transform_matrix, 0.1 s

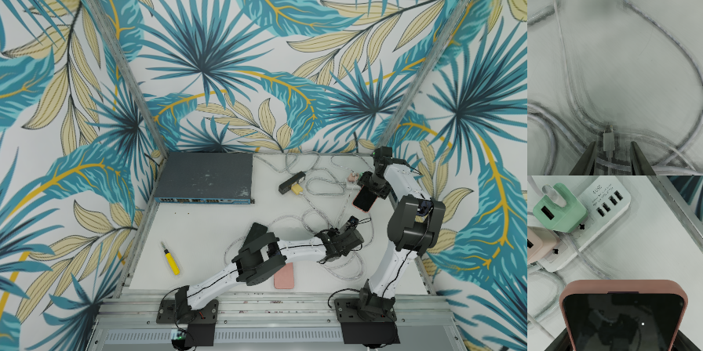R 434 -425 115, 24 -21 -95, -65 -76 1, 74. L 262 -281 33, 57 -48 -67, -65 -76 -1, 28. Camera -106 59 897, 62 -2 -78, -1 -100 1
right matrix: 0.725 -0.646 0.239 0.434 -0.611 -0.763 -0.213 -0.425 0.320 0.008 -0.947 0.115; gripper: 0.074
left matrix: 0.496 -0.654 0.571 0.262 -0.444 -0.756 -0.481 -0.281 0.747 -0.015 -0.665 0.033; gripper: 0.028

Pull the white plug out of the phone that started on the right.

right matrix: 0.729 -0.641 0.241 0.433 -0.609 -0.768 -0.201 -0.422 0.313 0.000 -0.950 0.117; gripper: 0.060
